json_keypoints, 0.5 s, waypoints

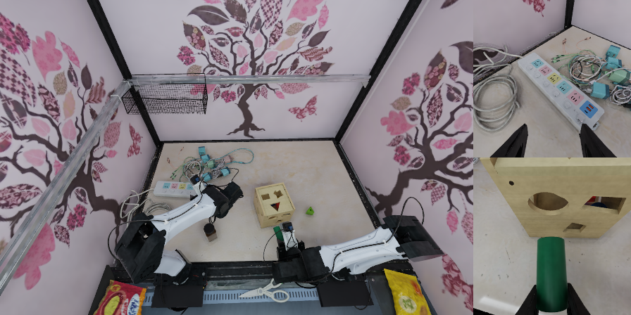R 101 -95 81, 72 19 -67, 22 -97 -3, 28. L 271 248 178, 64 60 -48, 68 -73 -1, 52. Camera -139 85 884, 65 -1 -76, -2 -100 -1
{"right": {"points": [14.4, -117.2, 161.5, 95.7, -71.6, 82.2, 106.4, -118.3, 80.8]}, "left": {"points": [194.0, 175.7, 235.7, 295.3, 221.2, 177.8, 246.2, 274.1, 178.4]}}

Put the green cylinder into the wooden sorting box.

{"right": {"points": [30.5, -115.8, 161.1, 120.8, -85.7, 87.4, 125.2, -105.2, 87.6]}, "left": {"points": [193.4, 175.6, 236.3, 294.4, 221.7, 178.3, 245.4, 274.1, 179.0]}}
